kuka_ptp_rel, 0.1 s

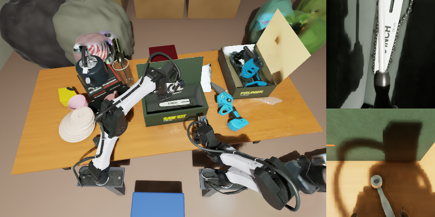R joints 37 59 10 7 21 17, 248 -190 48, 78 13 -61, 17 -99 0, 37. L joints -39 127 125 -69 -4 34, 402 -5 148, 30 -14 -94, -91 -33 -24, 14. Camera -190 -26 978, 52 3 -85, 2 -100 -2

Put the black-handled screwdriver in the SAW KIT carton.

R: GRIP(36.5)
L: PTP_REL {A1 0.09, A2 1.11, A3 -0.34, A4 1.13, A5 0.43, A6 1.72}
L: GRIP(0.0)
